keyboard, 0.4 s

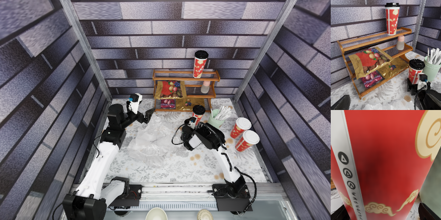R 236 849 587, 57 3 82, 82 -3 -57, 84. L -101 527 464, 61 13 78, 79 0 -61, 95. Camera 899, 0 77 64, 100 0 0

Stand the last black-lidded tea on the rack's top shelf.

R> d1 f1 x1
